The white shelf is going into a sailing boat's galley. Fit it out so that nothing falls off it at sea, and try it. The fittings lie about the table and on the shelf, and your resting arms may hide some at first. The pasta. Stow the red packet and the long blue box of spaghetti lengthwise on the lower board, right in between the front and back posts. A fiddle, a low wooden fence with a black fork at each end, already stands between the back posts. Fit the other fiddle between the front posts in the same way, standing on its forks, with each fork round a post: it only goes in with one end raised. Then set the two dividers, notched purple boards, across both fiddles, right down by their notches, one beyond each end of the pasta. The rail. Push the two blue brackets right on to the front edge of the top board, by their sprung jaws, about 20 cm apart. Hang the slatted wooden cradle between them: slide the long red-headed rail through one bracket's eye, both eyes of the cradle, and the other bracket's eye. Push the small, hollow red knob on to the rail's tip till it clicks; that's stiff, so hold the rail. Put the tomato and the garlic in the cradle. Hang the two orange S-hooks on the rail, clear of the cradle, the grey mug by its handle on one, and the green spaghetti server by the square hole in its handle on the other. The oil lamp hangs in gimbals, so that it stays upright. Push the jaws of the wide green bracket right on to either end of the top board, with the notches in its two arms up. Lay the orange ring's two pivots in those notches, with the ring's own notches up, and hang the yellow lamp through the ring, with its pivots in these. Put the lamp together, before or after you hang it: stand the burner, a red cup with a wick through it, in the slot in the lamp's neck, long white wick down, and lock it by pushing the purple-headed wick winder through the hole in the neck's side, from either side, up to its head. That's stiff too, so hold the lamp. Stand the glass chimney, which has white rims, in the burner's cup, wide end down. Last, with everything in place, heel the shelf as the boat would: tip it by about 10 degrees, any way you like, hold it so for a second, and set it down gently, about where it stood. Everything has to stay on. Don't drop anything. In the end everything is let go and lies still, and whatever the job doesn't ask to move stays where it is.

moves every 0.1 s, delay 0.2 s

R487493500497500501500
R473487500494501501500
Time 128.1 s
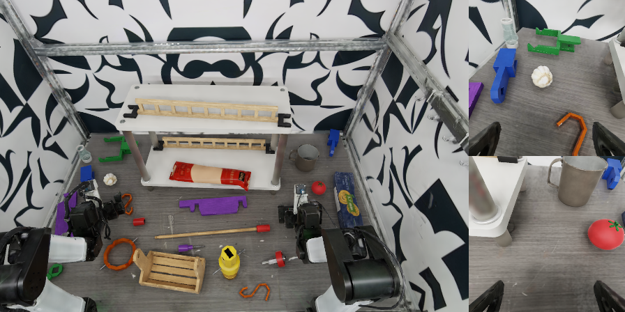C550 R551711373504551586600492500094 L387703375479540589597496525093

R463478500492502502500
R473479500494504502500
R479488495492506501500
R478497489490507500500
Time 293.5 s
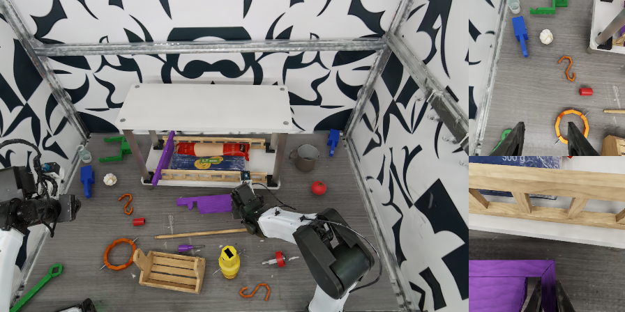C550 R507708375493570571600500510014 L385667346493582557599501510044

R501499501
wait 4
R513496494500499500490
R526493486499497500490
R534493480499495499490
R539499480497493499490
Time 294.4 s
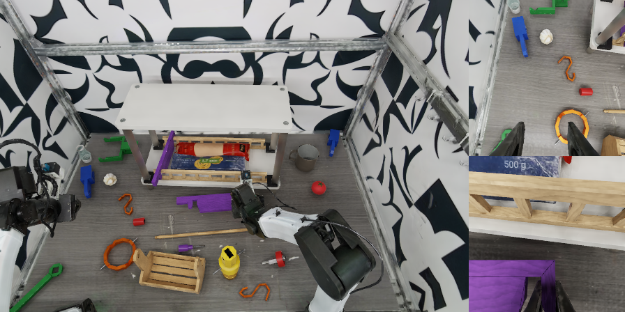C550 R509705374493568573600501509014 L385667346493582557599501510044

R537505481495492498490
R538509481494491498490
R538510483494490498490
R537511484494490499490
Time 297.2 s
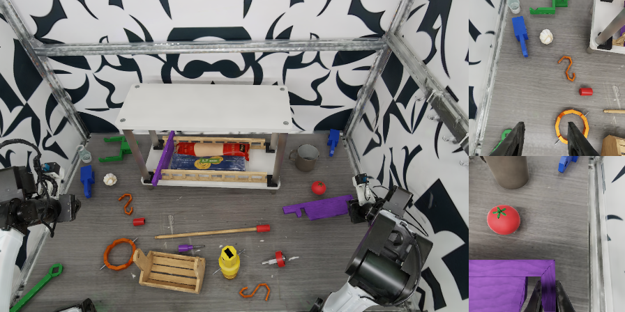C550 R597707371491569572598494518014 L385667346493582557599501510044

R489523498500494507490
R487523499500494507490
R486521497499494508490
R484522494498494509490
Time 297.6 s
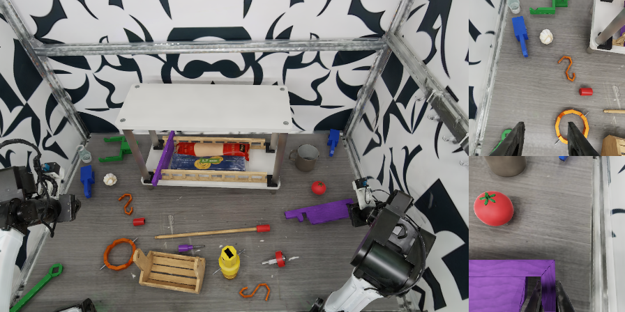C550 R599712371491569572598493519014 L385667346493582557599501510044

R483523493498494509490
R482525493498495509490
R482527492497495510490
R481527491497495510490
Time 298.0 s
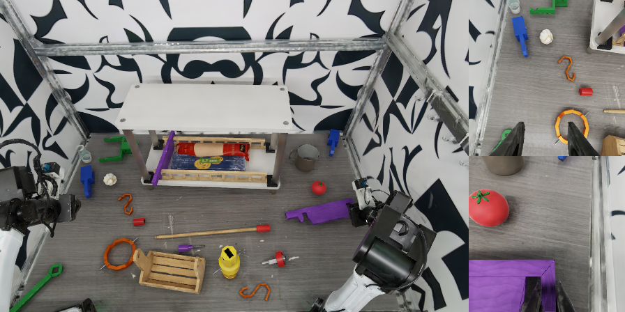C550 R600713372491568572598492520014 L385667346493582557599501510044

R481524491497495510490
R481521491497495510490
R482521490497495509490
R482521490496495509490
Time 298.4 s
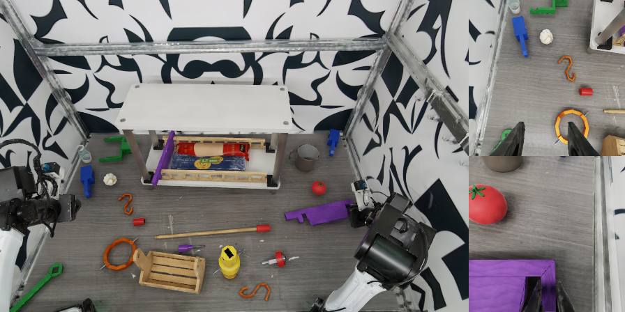C550 R600715372490568573598492520014 L385667346493582557599501510044

R482521489496495509490
R482521489496496509490
R482521489496496509490
R482521489496496509490
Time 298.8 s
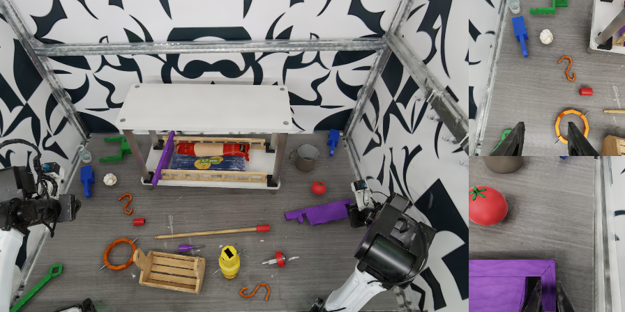C550 R599715372490567573598492520014 L385667346493582557599501510044

R483521489495496509490
R483521489495496509490
R483521489495496509490
R483521489495496509490
R483521489495496509490
R483521489495496509490
R484519489495496508490
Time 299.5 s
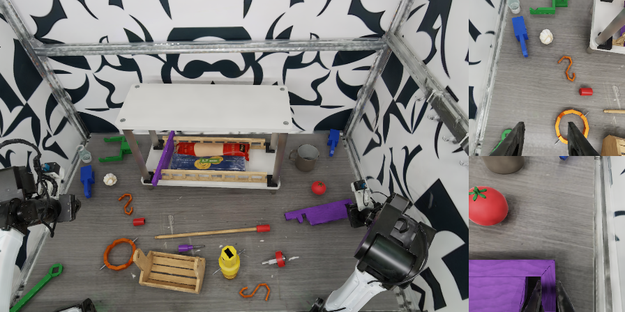C550 R599716372489567573598493520014 L385667346493582557599501510044

R487513491496497506490
R492507493498497503490
R495504495498498502490
R495504496498498502490
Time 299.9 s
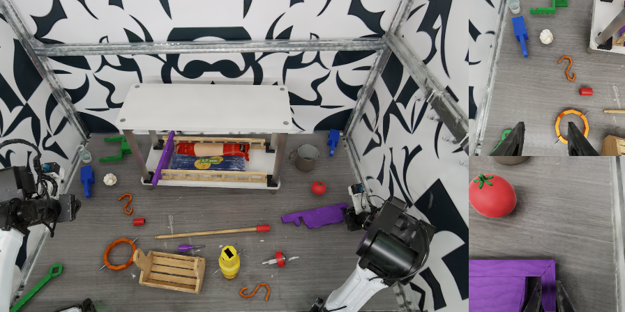C550 R596719371484568571597499522014 L385667346493582557599501510044

R496504496
R496504496
R496504496
R496504497
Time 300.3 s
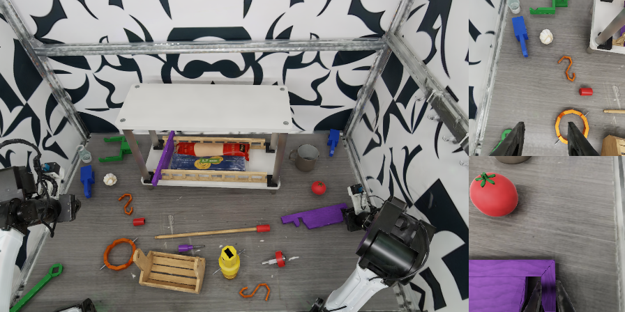C550 R596719371484568571597499523014 L385667346493582557599501510044

R496504496
R497504496
R496504496
R496504497
R497504497
R497503496
R497504497
R496504497499499502514
R497504496499499502509
R497504496499499502507
R497503497
R497503497
R497503497
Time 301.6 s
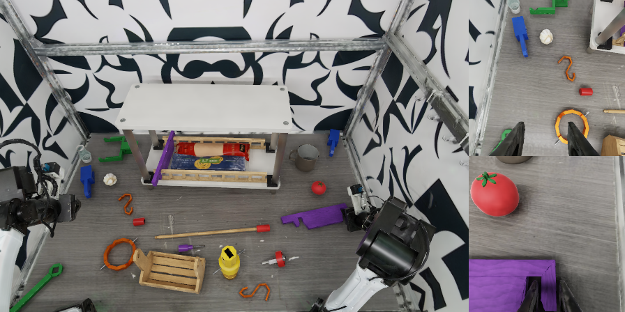C550 R596719371483568571597499523023 L385667346493582557599501510044

R497503497
R497503497
R497504497
R498503497
R498503497
R499503497
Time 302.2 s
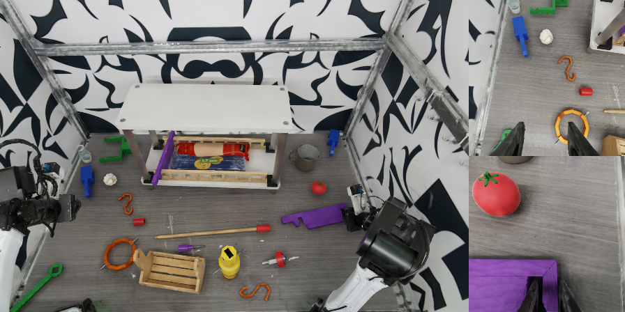C550 R595720370483568571597500524023 L385667346493582557599501510044

R499503497
R499502497
R499503498
R499503498
R499503497
R499502498
R499502498
R499503497
R501486488
R503470480
R502461476498503500500
R498457479500505499500
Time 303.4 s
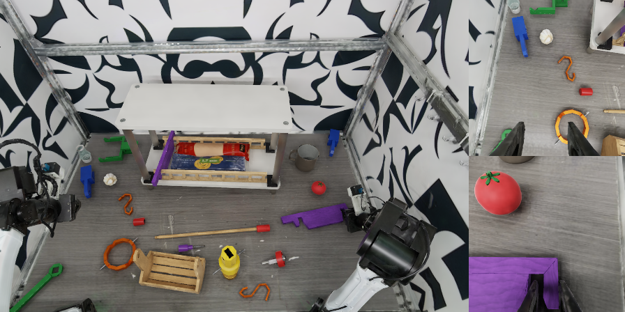C550 R596718368482569570597502523023 L385667346493582557599501510044

R487472487499511500505
R479490490498518502505
R476501493496525503507
R480498500498529500505
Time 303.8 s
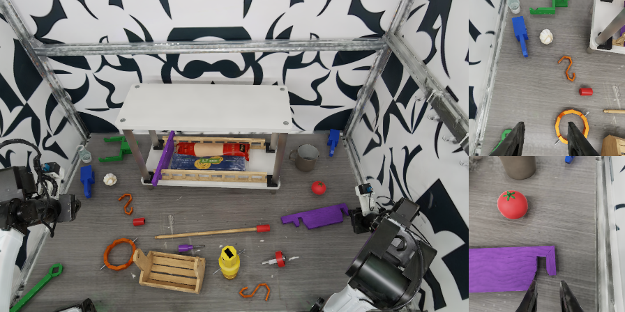C550 R593708362487569572599502516027 L385667346493582557599501510044

R487489505501532498505
R490485507502535497500
R489484506502537497505
R488484504502538498500
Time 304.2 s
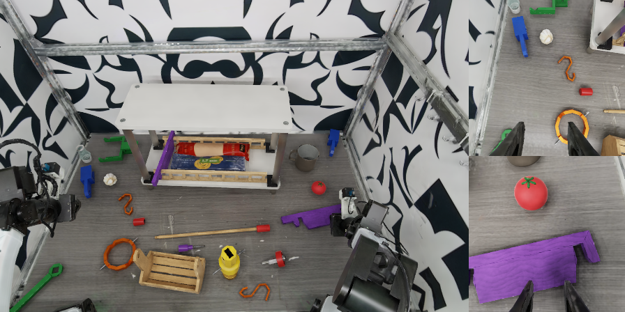C550 R580711360498573568600505496034 L385667346493582557599501510044

R488485501502539498505
R488486499502540499500
R486488496500540500500
R486486496501541499500
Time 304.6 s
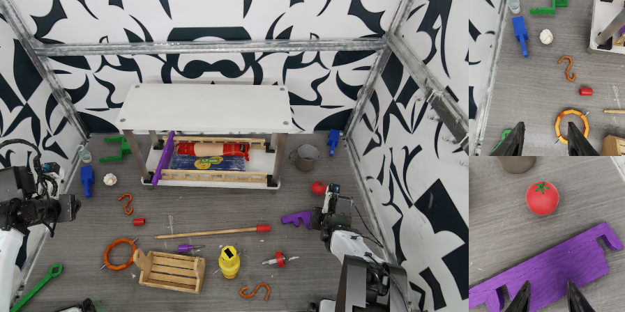C550 R568710361514576564596505472040 L385667346493582557599501510044

R485483499502541498506
R484486497501541498506
R485489495500540498506
R486489493500540497500
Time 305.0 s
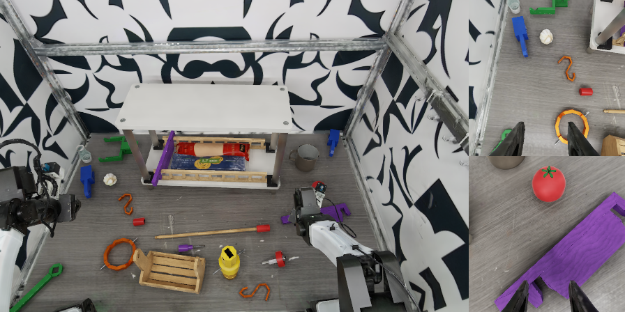C550 R555709362529580553584506446046 L385667346493582557599501510044

R487491492500539496500
R488492491500537495500
R498492490501529493500
R500492490502526492500
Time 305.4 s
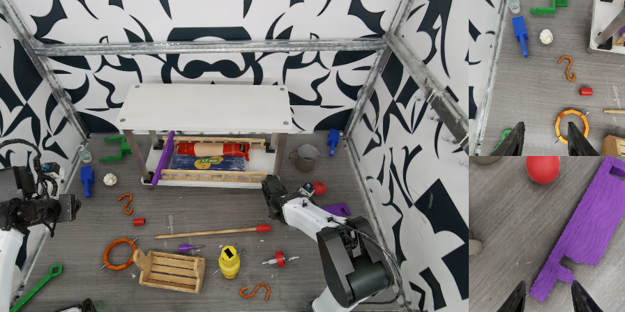C550 R545710362541583538563504423048 L385667346493582557599501510045

R501491491502523492500
R497491495502520492500
R500490496502515492500
R504490495502514492500
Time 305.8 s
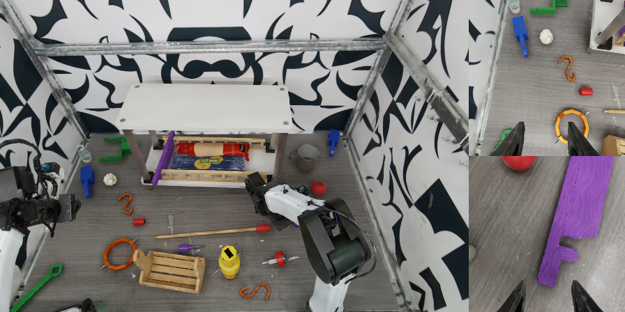C550 R540711361547584526545503411048 L385667346493582557599501510045

R504491496501512492500
R502492497501511492500
R500492498501510492500
R500493496501509492500
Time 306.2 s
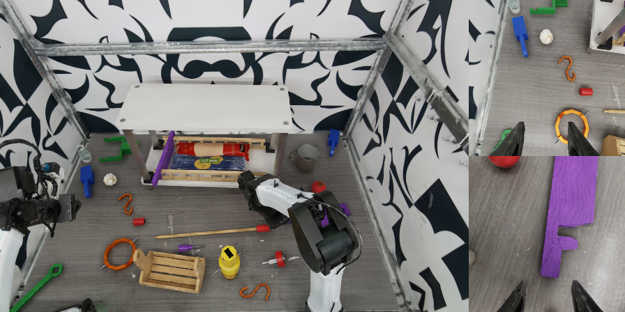C550 R538712361551584520533502406048 L385667346493582557599501510045

R500493497500509493500
R503492496500506493500
R505491496500504493500
R507490495500502493500
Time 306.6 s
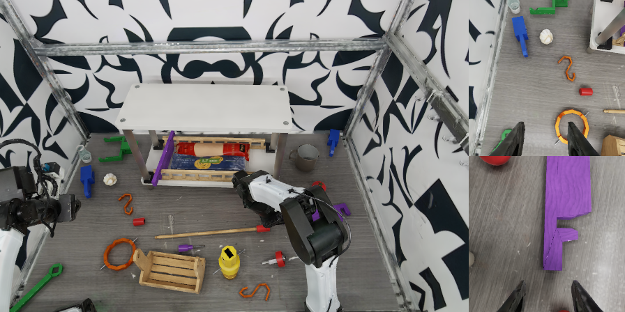C550 R536713361553583515524502403048 L385667346493582557599501510045

R506491496500500494500
R505491498500500494500
R505491498500499494500
R505491498500499494500
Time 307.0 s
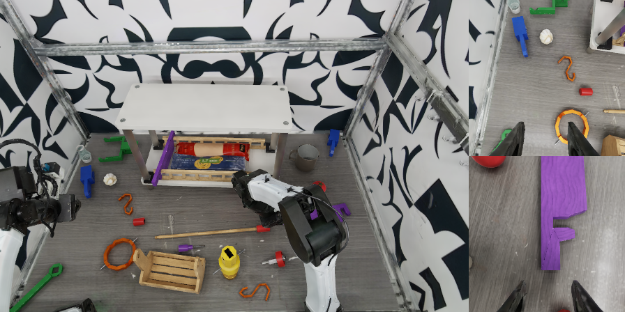C550 R536713360554583514522502403048 L385667346493582557599501510045

R505491498500499494500
R505491498500499494500
R505491498500499494500
R505491499500499494500
R505492501501499495500
R505494501501500495500
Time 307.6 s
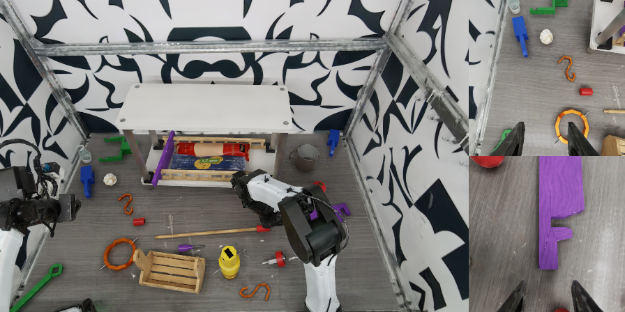C550 R536712360555583513523500403048 L385667346493582557599501510045

R505496501501500496500
R504496502501500496500
R504497502501499497500
R504497502501499497500
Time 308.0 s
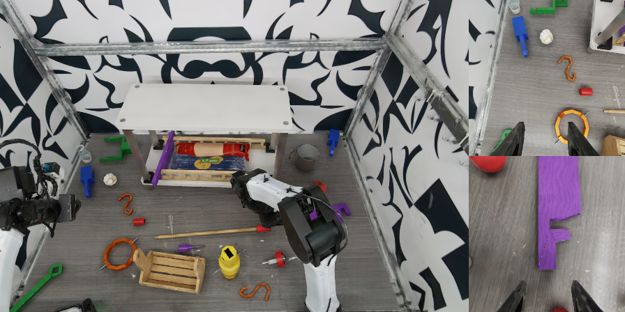C550 R536711359556582513522500403048 L385667346493582557599501510045

R504498502501499497500
R504498502501499497500
R504498502501499497500
R504498502501499497500
R504498502501499497500
R503498502
R502499501
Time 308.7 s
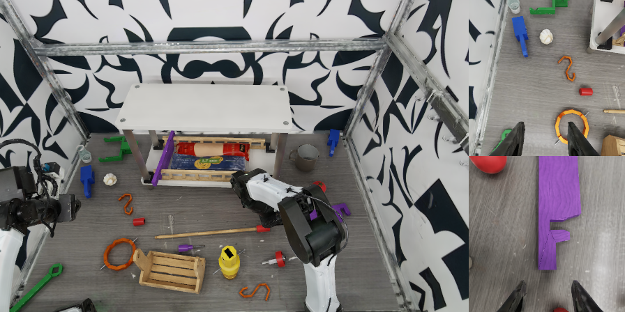C550 R537711360556581513523500403048 L385667346493582557599501510045

hold
hold
hold
R501504501500498500500
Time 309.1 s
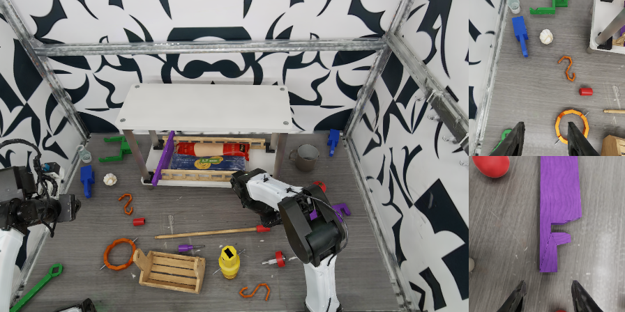C550 R537710360558581514523501403048 L385667346493582557599501510045

R501508501499496500500
R505514502499496500500
R509517503
R511518505
R513518507
R514518508
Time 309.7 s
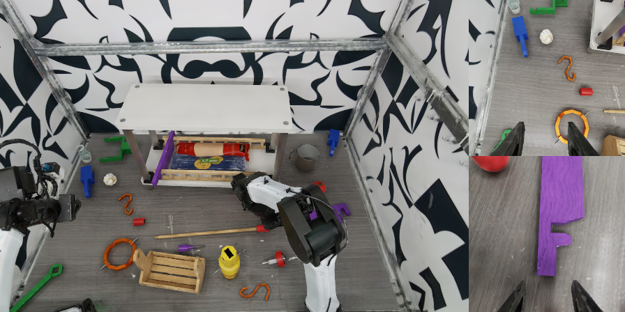C550 R539714360557581515527499404048 L385667346493582557599501510045

R513518507
R509514506
R507512506
R507511506
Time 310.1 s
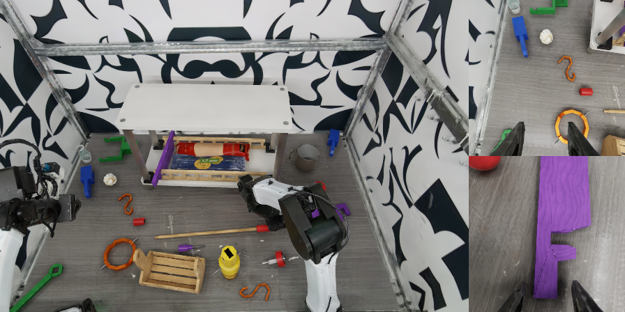C550 R543719360557581514526498404048 L385667346493582557599501510045

R508511505
R508510503
R505505501501502500500
R504501499500504501500
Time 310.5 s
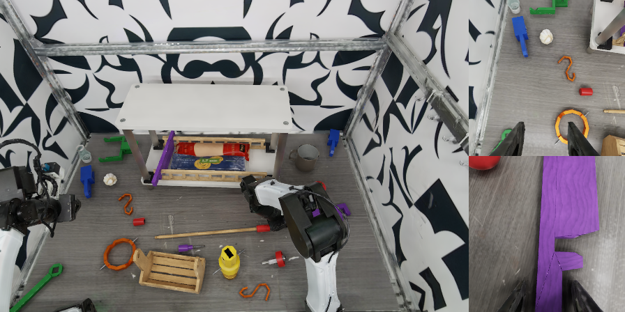C550 R544720362558580516527500404048 L385667346493582557599501510045

R503501499500504501500
R503501499500504501500
R502501500500503501500
R502501500
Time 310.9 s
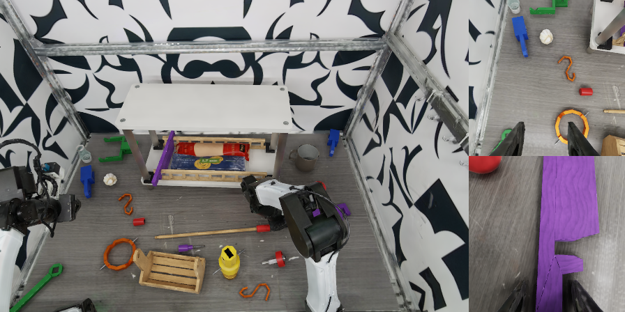C550 R544720362558580516526500404048 L385667346493582557599501510045

R502501501
R502501501
R501501501
R501501501
R502501501
R501501501
R501501501
R502501501
R501501501
R501501501500502501460
R502501501500502501460
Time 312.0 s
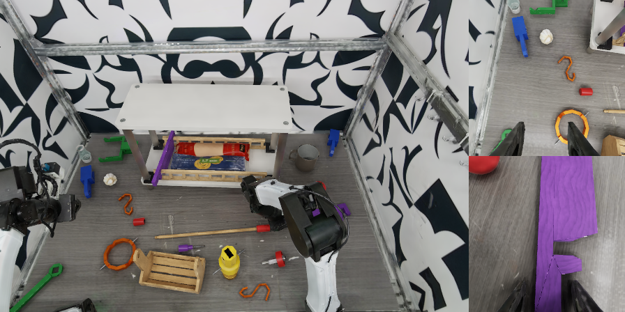C550 R544720362559580515526500403048 L385667346493582557599501510045

R501501501501502501472
R501501501501502502477
R501501501500502502477
R501501501500502501477
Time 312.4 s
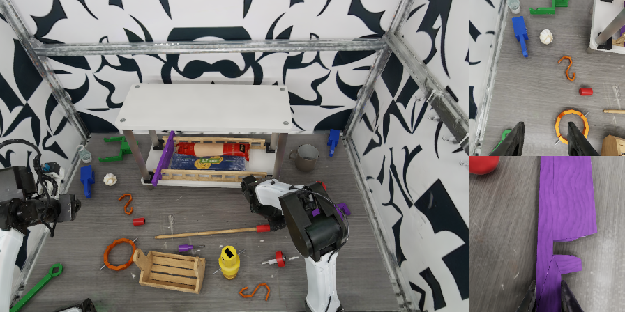C550 R544720362559580515526499403024 L385667346493582557599501510045

R501501501
R501501501
R501501501
R501501501
R501501501
hold
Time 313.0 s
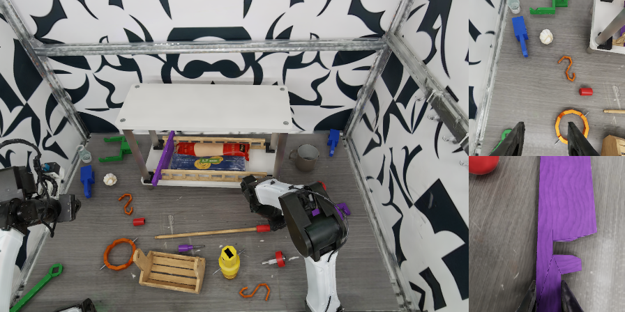C550 R544720362559580515525499403024 L385667346493582557599501510045

hold
hold
hold
hold
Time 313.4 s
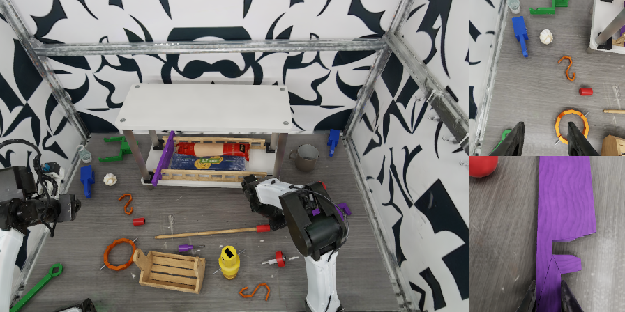C550 R545720362559580514524500403024 L385667346493582557599501510045

R499493500
R499484499
R499476499
R500469499
R501471499
R501474499
R502479498
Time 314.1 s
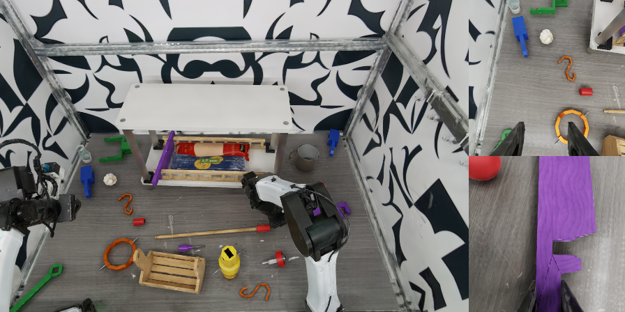C550 R544716362558580513524498403024 L385667346493582557599501510045

R501482498
R501481499
R500480500503499501490
R500480500503499501490
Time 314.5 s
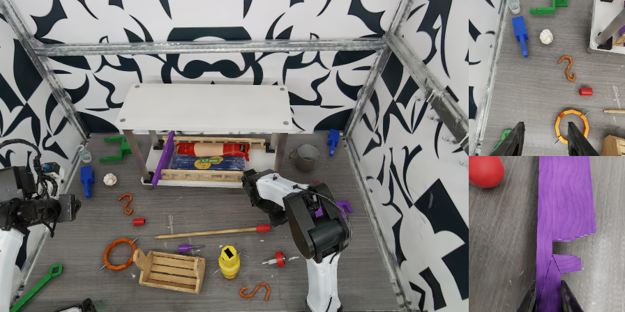C550 R545714362559580512524497403024 L385667346493582557599501510045

R500480500503499501490
R501481500503499500490
R501481500
R501483501
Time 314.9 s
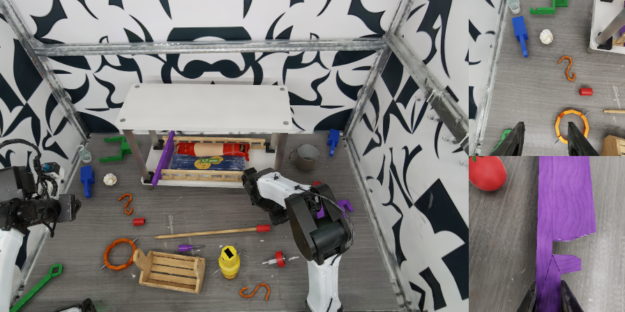C550 R545712362558580512524498403024 L385667346493582557599501510045

R500484501503499500490
R500485501503499500490
R500485501503499500490
R500486501503499500490
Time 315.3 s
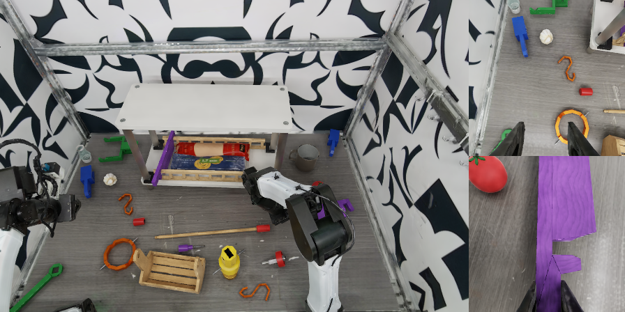C550 R545711362558580512524497403024 L385667346493582557599501510045

R500486501503499500490
R500486501503499500490
R500486501503499500490
R500486501503499500490
R500486501503499500490
R500488502503499500490
R500492501
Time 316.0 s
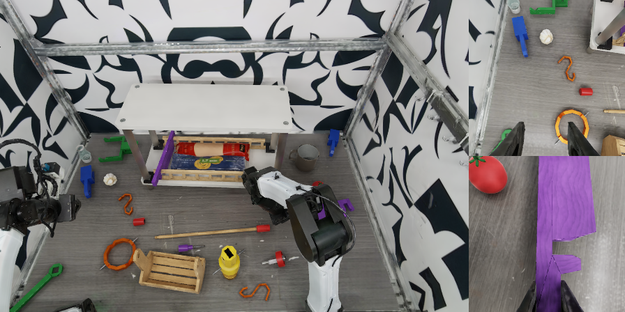C550 R545709362558580513524498403024 L385667346493582557599501510045

R501497501
hold
hold
R495493493504496503490
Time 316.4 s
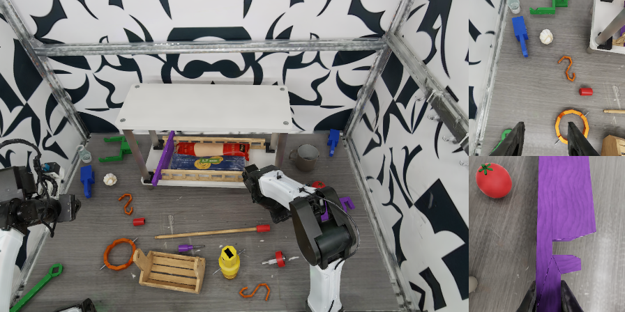C550 R545708362557581514524500403024 L385667346493582557599501510045

R489486485508493508490
R485481478511491512490
R478480478513489514490
R474484480513488515490
R473487480512488515490
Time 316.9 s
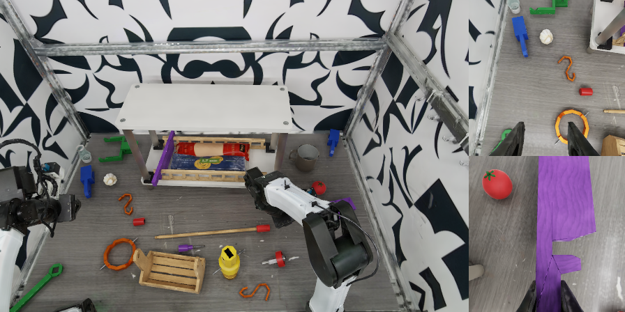C550 R543700355549583526529513405024 L385667346493582557599501510045

R472487481511488515490
R471485482511488515490
R471484483511488515490
R471484483511488516490
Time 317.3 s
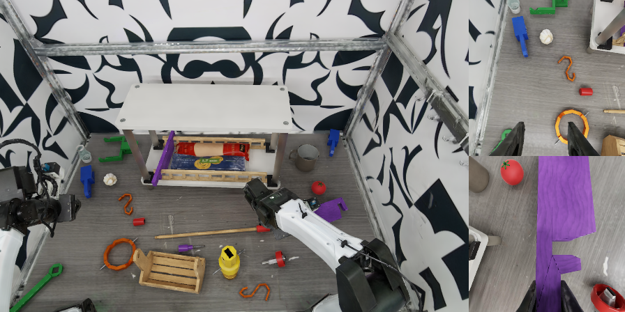C550 R536692347534584542537529412024 L385667346493582557599501510045

R472485483511489516490
R471485484512489516490
R471485486512489516490
R471485488512489516490
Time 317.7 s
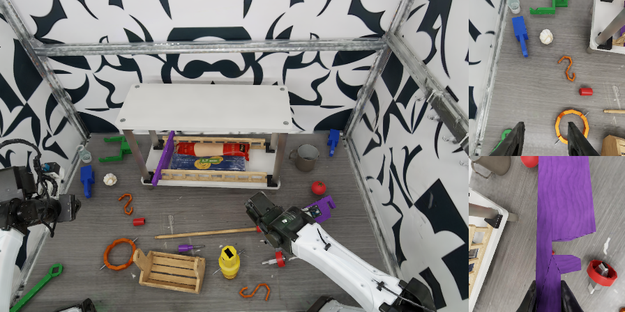C550 R530685339516582555543545421024 L385667346493582557599501510045

R472484491512489517490
R471484492512489517490
R471484493513488518490
R471484494513488518490
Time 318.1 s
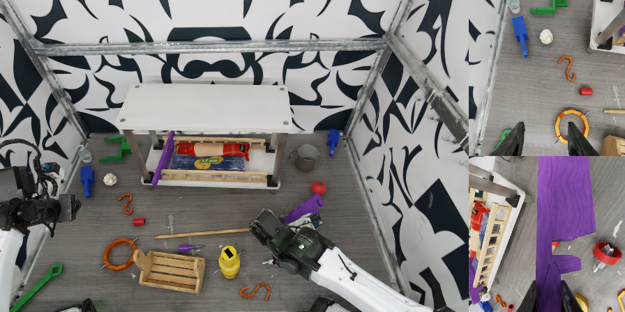C550 R525679333498576565544559432024 L385667346493582557599501510045

R472484496514488518490
R471482498514488518490
R471482499515487518490
R471480500515487518490
